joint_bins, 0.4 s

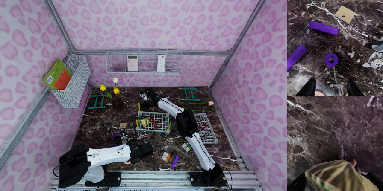R joints 33 149 129 -33 0 -10, 533 45 31, 48 31 -82, 65 -75 10, 89. L joints -67 80 44 -58 -40 -98, 174 171 84, 56 32 -77, 49 -87 0, 46. Camera -81 59 886, 63 1 -77, 0 -100 -1

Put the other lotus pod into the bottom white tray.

128 132 132 128 127 128 246 128 128 128 128 128 128 124
